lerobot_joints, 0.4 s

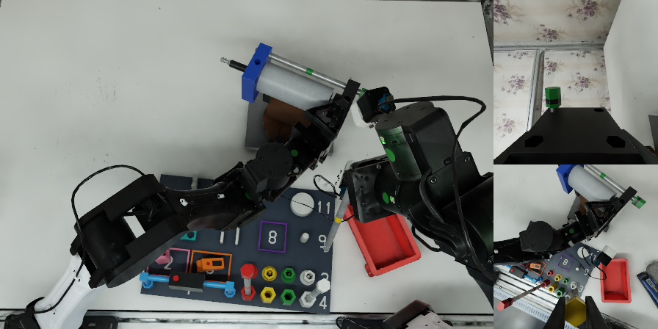R joints 33 72 101 -89 0 16, 200 -174 338, 44 28 -85, 32 -94 -15, 17. L joints -55 131 74 56 -11 90, 374 -188 155, 71 -70 0, 1 1 -100, 79. Camera -23 -23 990, 34 0 -94, 1 -100 1
{"right_j1.pos": 32.5, "right_j2.pos": 71.5, "right_j3.pos": 100.6, "right_j4.pos": -88.7, "right_j5.pos": -0.4, "right_j6.pos": 15.6, "right_grip.pos": 19, "left_j1.pos": -55.2, "left_j2.pos": 130.8, "left_j3.pos": 74.2, "left_j4.pos": 55.9, "left_j5.pos": -10.8, "left_j6.pos": 90.2, "left_grip.pos": 88}

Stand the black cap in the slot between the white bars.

{"right_j1.pos": 49.3, "right_j2.pos": 66.9, "right_j3.pos": 103.7, "right_j4.pos": -87.3, "right_j5.pos": 8.4, "right_j6.pos": 12.2, "right_grip.pos": 0, "left_j1.pos": -55.2, "left_j2.pos": 130.8, "left_j3.pos": 74.2, "left_j4.pos": 55.9, "left_j5.pos": -10.8, "left_j6.pos": 90.2, "left_grip.pos": 42}
